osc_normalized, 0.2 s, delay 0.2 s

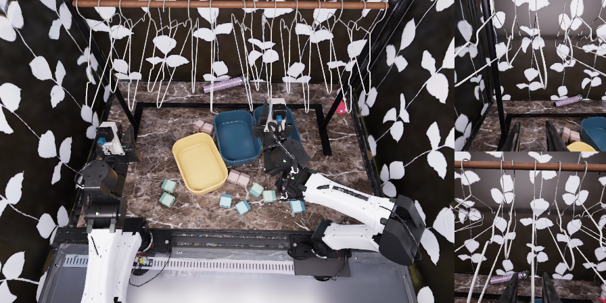R 304 -98 394, 98 4 20, 4 -100 1, 25. L 244 308 342, 100 1 4, 1 -100 0, 26. Camera -170 9 961, 49 1 -87, 3 -100 0

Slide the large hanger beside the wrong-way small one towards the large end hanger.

[-0.132, 0.046, 0.011, 0.024, 0.008, 0.076, 0.46, 0.000, 0.000, 0.000, 0.000, 0.000, 0.000, 0.44]
